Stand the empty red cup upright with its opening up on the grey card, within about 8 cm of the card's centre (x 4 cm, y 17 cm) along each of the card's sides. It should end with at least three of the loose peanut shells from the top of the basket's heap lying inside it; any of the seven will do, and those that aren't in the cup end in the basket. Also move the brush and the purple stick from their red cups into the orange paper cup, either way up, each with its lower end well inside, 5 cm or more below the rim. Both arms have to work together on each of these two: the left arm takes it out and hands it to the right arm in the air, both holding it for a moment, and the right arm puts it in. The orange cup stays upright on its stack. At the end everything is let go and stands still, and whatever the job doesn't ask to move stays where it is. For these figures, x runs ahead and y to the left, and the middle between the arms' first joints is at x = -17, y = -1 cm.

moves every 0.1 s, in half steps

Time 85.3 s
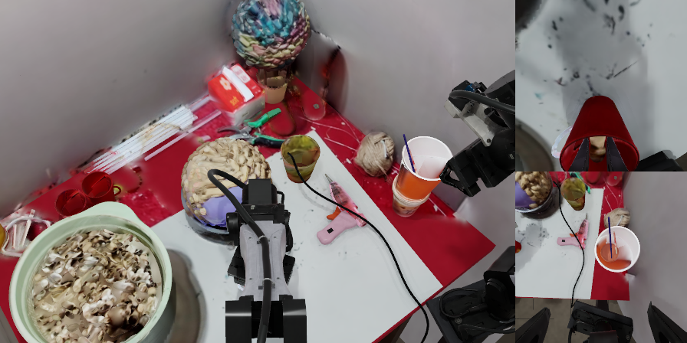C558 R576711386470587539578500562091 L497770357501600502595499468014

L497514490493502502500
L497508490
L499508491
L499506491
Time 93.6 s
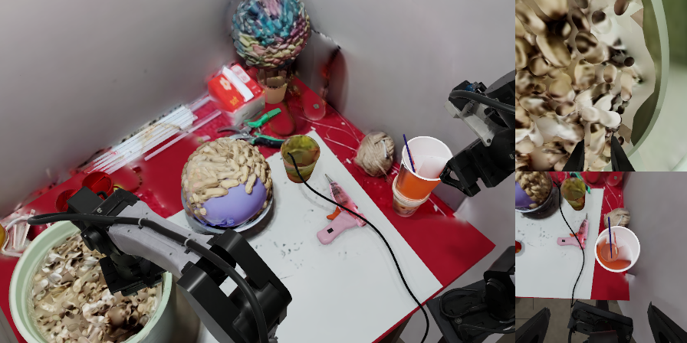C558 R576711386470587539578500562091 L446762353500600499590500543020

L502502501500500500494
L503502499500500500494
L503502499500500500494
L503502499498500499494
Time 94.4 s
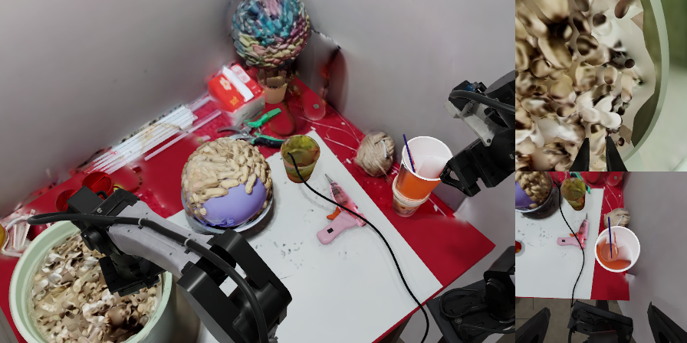C558 R576711386470587539578500562091 L446762354500600500590500543013

hold
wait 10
L500492500503500503500
L500482500506500507500
L500456500512500513500
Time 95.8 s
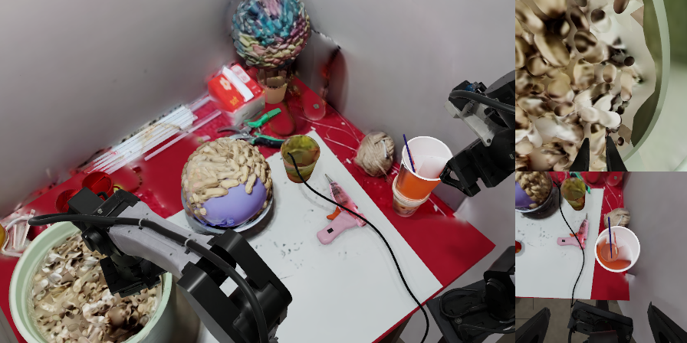C558 R576711386470587539578500562091 L446762353500600500590500543013

L500432500519500522500
L511414504526494527500
L529412503527490525500
L555436502522480511500
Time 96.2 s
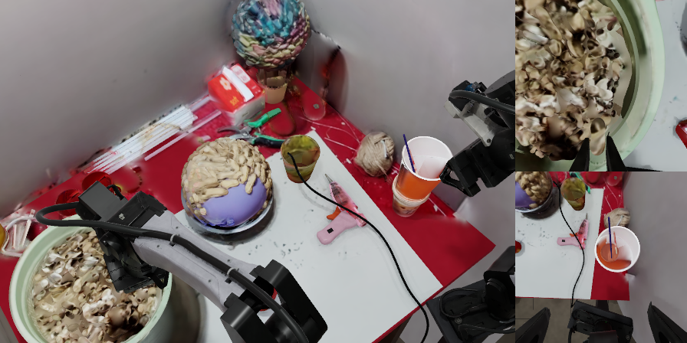C558 R576711386470587539578500562091 L449750353487598511589507545013

L574460507519474501500
L564480508515474495500
L568486507514470491500
L576490508514466486500
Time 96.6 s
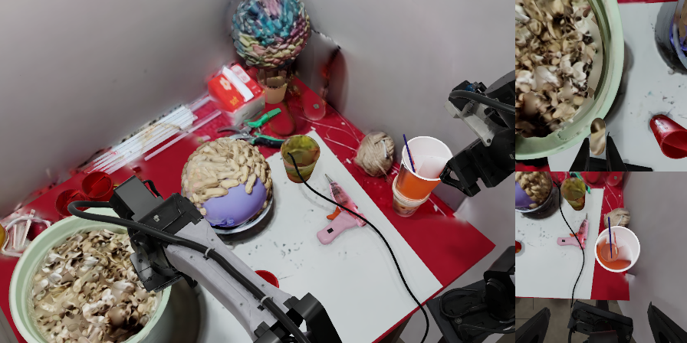C558 R576711386470587539578500562091 L460747353487598514584503555013

L583492508515466484500
L584490511517462483500
L586492510515460482500
L584492509515460482500
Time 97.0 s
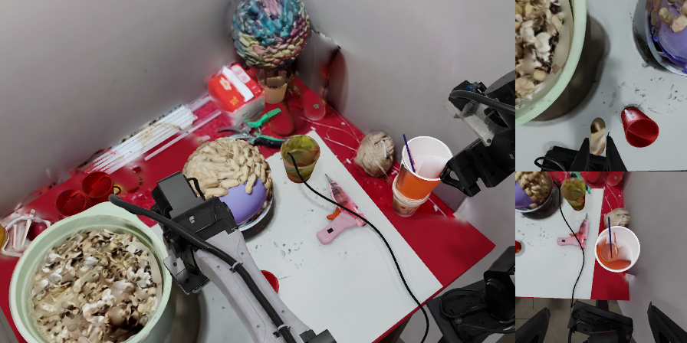C558 R576711386470587539578500562091 L474747354492598518576495565013

L585494507514458480500
L588494506514458480500
L581496506512458479500
L576510504510458480500
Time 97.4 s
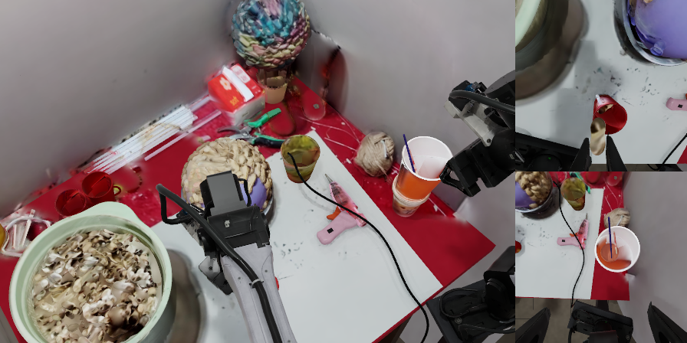C558 R576711386470587539578500562091 L488747355497597522565485575013

L574528503507458481500
L550524504505466487500
L528538505499470491500
L514552508496476494500
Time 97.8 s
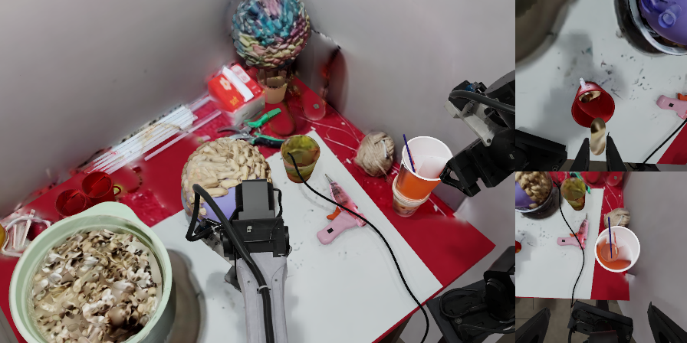C558 R576711386470587539578500562091 L497753356501597522553481582013

L510550502494484498500
L504548501489490500500
L500544504487494501500
L496542505486496503500
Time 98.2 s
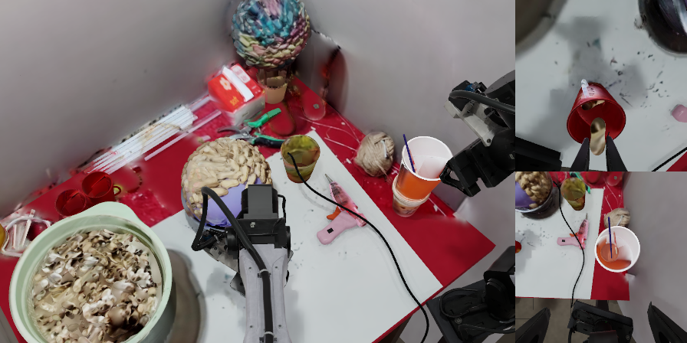C558 R576711386470587539578500562091 L498763355502599513549488586013

L497534503490498503500
L496526505490500503500
L496520505490500503500
L497518507492500503500
